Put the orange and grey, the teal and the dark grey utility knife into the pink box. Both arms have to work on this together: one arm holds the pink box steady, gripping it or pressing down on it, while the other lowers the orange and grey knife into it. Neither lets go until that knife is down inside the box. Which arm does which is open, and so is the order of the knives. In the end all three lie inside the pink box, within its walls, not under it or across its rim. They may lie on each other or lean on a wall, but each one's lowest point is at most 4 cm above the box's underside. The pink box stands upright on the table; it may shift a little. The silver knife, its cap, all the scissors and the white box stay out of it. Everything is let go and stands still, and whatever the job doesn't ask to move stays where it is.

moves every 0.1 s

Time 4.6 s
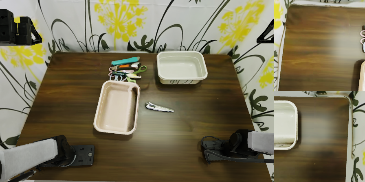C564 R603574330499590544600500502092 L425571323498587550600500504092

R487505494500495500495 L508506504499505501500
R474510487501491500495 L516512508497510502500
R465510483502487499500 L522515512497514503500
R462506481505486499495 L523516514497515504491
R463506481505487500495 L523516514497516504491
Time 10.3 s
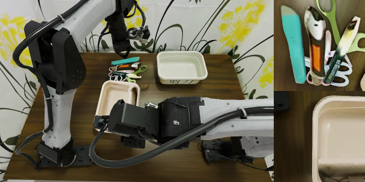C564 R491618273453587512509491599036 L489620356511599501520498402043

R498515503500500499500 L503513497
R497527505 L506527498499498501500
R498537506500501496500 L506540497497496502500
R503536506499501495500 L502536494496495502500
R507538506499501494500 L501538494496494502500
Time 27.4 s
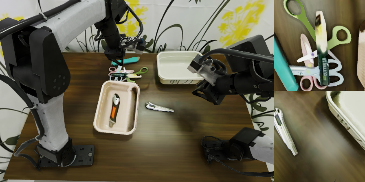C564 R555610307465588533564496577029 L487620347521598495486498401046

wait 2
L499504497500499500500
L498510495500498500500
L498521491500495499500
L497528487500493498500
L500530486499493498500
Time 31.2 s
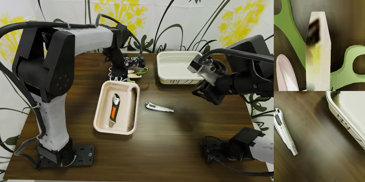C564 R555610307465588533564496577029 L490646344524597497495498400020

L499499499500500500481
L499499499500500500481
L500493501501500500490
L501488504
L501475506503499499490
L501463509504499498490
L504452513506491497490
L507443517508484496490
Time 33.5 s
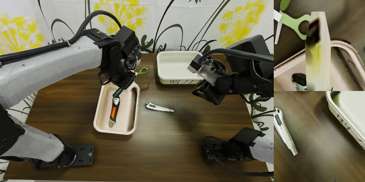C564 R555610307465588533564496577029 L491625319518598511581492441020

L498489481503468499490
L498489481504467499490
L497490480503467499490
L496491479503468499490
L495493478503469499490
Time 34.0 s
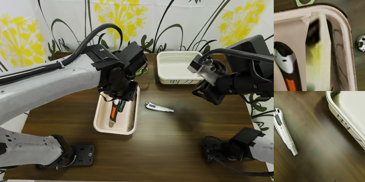C564 R555610307465588533564496577029 L492624305512598515596492475020

L495506480503477500490
L494518484504484501490
L494520491504490501490
L495524499504494502490
L497525506504496501490
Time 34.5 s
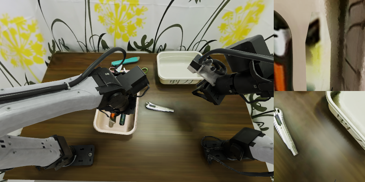C564 R555610307465588533564496577029 L491633297509598515599493489020

L497527507503497503490
L495521506502498504490
L497517507502498503490
L499514508504499502490
L498515508503499502490
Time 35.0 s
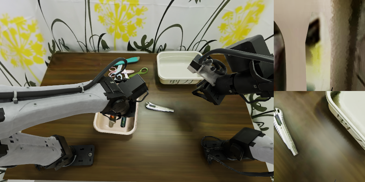C564 R555610307465588533564496577029 L491644297508598515599493490020

L497513507503499502490
L498509507503499502490
L499507508503499502490
L499505508503499502490
L501500510504499501490
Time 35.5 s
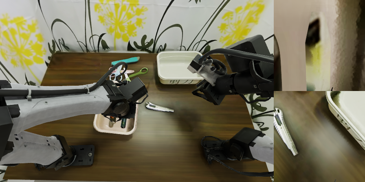C564 R555610307465588533564496577029 L491647297508598516599494490020

L502497511504498500490
L502497511504498500490
L502497510504498500490
L501497510503499501490
L500498509503499501490
L501497509503499501490
L501497509503499501490
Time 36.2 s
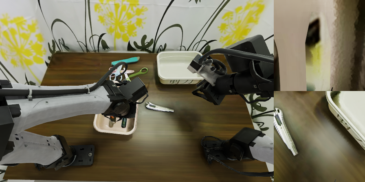C564 R555610307465588533564496577029 L491647298508598517599493491020

L501497509503499501490
L501497508503499500490
L502497506
L503496505
L503497504
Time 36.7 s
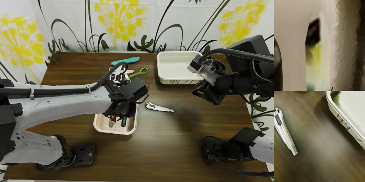C564 R555610307465588533564496577029 L491647299507598519599495491020

L503497503
L502498502
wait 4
L500500500500500500514
L500500500500500500510
L500500500500500500508
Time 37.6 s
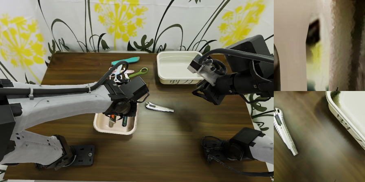C564 R555610307465588533564496577029 L492647299508598519599494491030

hold
hold
hold
L503492502501500499500
L506485504502500497500
L505473504502500497500
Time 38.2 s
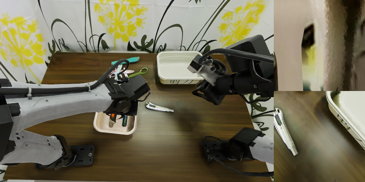C564 R555610307465588533564496577029 L493645300509598520599493491030

L503465502503500497500
L503454502503500496500
L502448502503500496500
L501445508502501497500
L500445515502503498500
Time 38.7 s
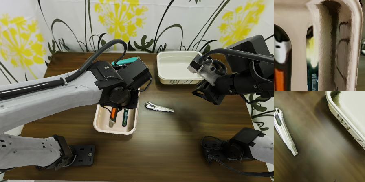C564 R555610307465588533564496577029 L493628301510597521599492492030

L499467523501511501500
L498489526499520504500
L496505529498526507505
L497508531497530508505
L499503534498532506506
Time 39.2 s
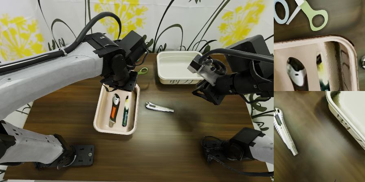C564 R555610307465588533564496577029 L491621315509597521597496476034

L501500536499533504500
L502501521498525503500
L502502521498525503500
L502501525498527503500
L502501520498521502500
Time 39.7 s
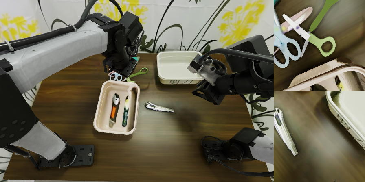C564 R555610307465588533564496577029 L490620332510598519585502447037

L501503521498523503506
L502502525498525503506
L502502535498528503506
L500504536497530503500
L502504536498531503505
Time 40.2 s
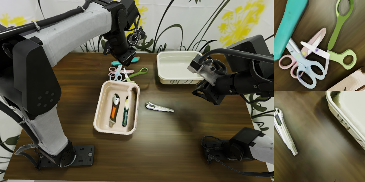C564 R555610307465588533564496577029 L489620345509598516569505428045

L503504533498530502500
L504504522498524501500
L505504517498522500500
L505503514497519500500
L505503514497517500500
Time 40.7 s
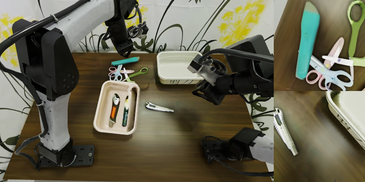C564 R555610307465588533564496577029 L489619358509599513545508411048

L504505512497515500500
L505506508497512499500
L505506505497510499505
L505506503497509499505
L504506504497509499500
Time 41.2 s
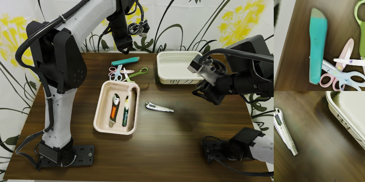C564 R555610307465588533564496577029 L489619363509599512534509406053

L504506504497509499500
L504506504496508499500
L504506501496507499500
L505507499497505498500
L505507496497503498500
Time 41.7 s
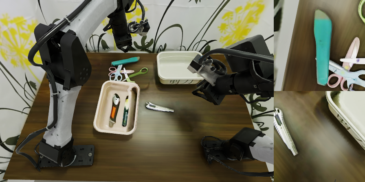C564 R555610307465588533564496577029 L489619366508599512527509404053

L504506495496502498500
L504506495496502498500
L504506495496502498500
L504506496497501498500
L503504497
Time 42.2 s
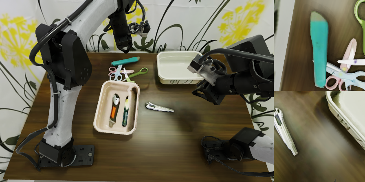C564 R555610307465588533564496577029 L489620365510599509526507404053

L501502498
L500502498
L500502499
L499502499
L499502499
L499502499
L499502499
L499502499
L499502499
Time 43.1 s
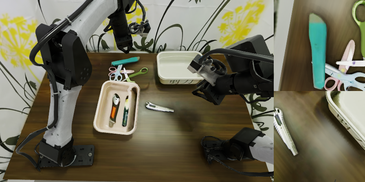C564 R555610307465588533564496577029 L490621365511599509526506404053

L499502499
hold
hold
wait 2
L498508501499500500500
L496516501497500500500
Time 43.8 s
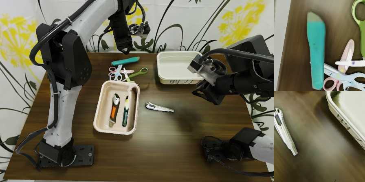C564 R555610307465588533564496577029 L489622365510599507526504404053

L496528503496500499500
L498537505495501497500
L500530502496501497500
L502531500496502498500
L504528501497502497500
